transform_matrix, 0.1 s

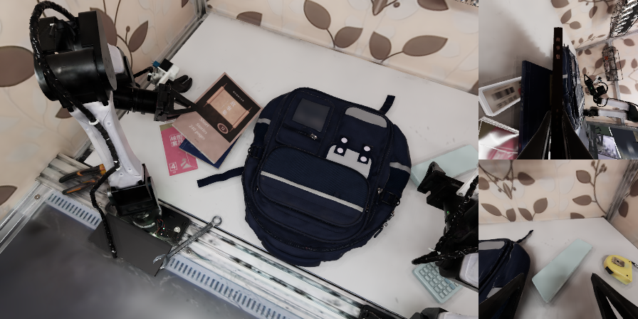R 360 -297 94, 96 5 -28, 3 -100 -8, 93. L 272 330 90, 47 -82 -34, -13 -44 89, 14. Camera -122 2 706, 44 22 -87, 43 -90 0
right matrix: 0.280 0.032 0.959 0.360 -0.070 -0.996 0.054 -0.297 0.957 -0.082 -0.277 0.094; gripper: 0.093
left matrix: 0.873 -0.129 0.470 0.272 0.375 -0.440 -0.816 0.330 0.312 0.889 -0.335 0.090; gripper: 0.014

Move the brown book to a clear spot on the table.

left matrix: 0.854 -0.033 0.519 0.279 0.451 -0.449 -0.772 0.337 0.258 0.893 -0.368 0.121; gripper: 0.000
